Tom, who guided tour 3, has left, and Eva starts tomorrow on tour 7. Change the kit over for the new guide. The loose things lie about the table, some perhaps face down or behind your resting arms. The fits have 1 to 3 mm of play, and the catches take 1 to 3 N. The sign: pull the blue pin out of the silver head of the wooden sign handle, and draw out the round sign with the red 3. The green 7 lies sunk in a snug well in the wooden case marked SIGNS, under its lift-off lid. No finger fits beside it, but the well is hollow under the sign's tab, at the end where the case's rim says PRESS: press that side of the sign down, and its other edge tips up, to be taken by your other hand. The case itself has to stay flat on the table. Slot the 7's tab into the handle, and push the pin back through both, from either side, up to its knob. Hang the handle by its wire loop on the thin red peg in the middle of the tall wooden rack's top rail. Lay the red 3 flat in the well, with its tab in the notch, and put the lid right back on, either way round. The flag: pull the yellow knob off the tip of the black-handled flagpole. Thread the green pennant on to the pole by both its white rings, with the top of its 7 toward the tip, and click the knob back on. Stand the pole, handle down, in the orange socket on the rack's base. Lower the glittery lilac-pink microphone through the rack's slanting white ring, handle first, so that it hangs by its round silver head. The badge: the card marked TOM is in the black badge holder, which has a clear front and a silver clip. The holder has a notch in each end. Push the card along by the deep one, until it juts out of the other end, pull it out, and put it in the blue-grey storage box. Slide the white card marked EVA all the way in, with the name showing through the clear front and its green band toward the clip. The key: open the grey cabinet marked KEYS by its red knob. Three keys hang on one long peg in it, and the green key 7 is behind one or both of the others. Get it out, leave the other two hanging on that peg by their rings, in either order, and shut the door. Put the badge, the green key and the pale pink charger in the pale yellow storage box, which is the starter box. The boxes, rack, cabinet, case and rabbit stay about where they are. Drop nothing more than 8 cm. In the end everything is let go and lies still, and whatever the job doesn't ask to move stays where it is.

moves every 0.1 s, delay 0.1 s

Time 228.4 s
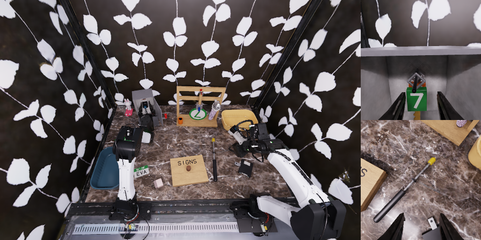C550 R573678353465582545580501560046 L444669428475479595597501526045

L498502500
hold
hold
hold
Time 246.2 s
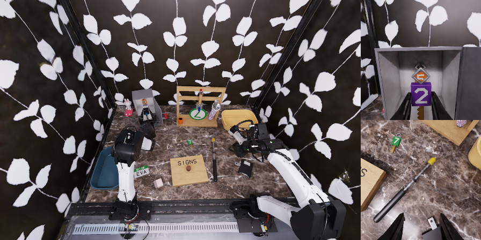C550 R573678353465582545580501560046 L447668415473476593596502529028

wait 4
L499501501
L499501503
L498501505
L498501506
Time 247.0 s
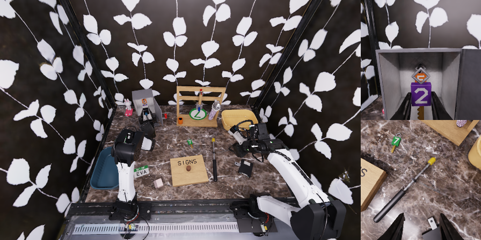C550 R573678353465582545580501560046 L447667416472475593596501529028

L497503507
L497505507
L497505507
L497506507
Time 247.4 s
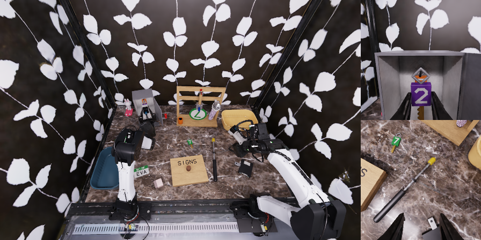C550 R573678353465582545580501560046 L446667417472474592596500529028

L497506507
L498507508
L499507507497501501490
L500508506497501501490
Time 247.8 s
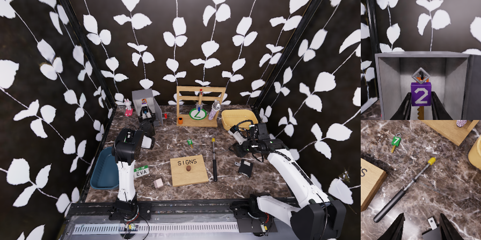C550 R573678353465582545580501560046 L445666418471473592595500530028

L501508504497501501490
L500507504497501501490
L500507504497501501490
L500506504497501501490
